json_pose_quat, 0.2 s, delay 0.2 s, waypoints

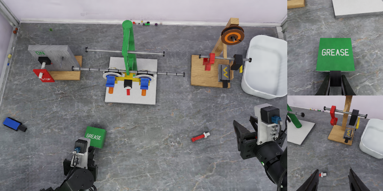R 284 -267 215, 82 22 -54, 26 -97 0, 44. L 209 187 39, 76 -13 -63, -16 -99 0, 18. Camera 142 2 817, 33 1 -94, 3 -100 0
{"right": {"position": [0.284, -0.267, 0.215], "rotation": [0.061, -0.869, -0.114, -0.477], "gripper": 0.044}, "left": {"position": [0.209, 0.187, 0.039], "rotation": [0.037, 0.901, -0.073, 0.427], "gripper": 0.018}}

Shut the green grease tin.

{"right": {"position": [0.293, -0.257, 0.205], "rotation": [0.035, -0.869, -0.060, -0.490], "gripper": 0.043}, "left": {"position": [0.209, 0.187, 0.041], "rotation": [0.040, 0.897, -0.070, 0.434], "gripper": 0.042}}
